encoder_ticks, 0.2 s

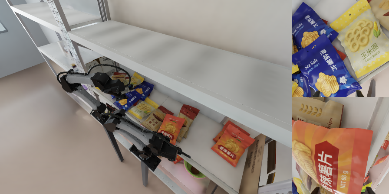R joints -74 40 19 -60 -44 6, 141 -294 66, 71 7 -71, -68 -21 -70, 49. L joints -64 56 60 -69 -34 -14, 174 89 223, 66 -8 -75, -53 -76 -39, 40. Camera -211 -417 846, 53 45 -72, 64 -77 0
1206,2499,2267,1369,1542,2116,49,1322,2681,2734,1263,1661,1894,40

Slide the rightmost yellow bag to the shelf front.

1227,2485,2416,1208,1563,2082,49,1322,2681,2734,1263,1661,1894,40
